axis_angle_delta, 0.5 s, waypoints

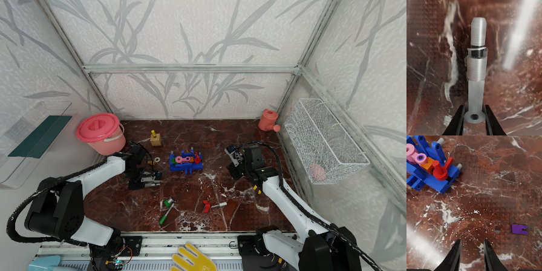R 307 -191 127, 55 38 -74, 57 -82 0, 28. L 251 252 33, -1 1 -100, -99 -14 1, 21. Camera -53 -57 797, 64 0 -77, 0 -100 0

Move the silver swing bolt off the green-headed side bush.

right position: 0.0 0.0 0.0; gripper: 2.7
left position: 0.0 -0.1 -1.7; rotation: -0.48 -0.84 0.24 0.4; gripper: 1.1
